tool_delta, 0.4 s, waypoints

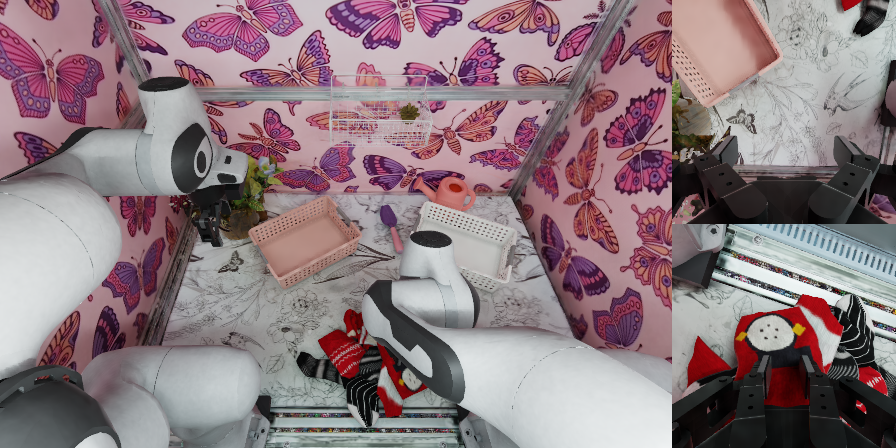R 154 775 261, -2 96 -28, -95 -11 -30, 27. L -251 575 470, 0 100 -1, 2 -1 -100, 85. Camera 890, 0 77 64, 100 0 0

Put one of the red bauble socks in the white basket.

R501499498500500500474
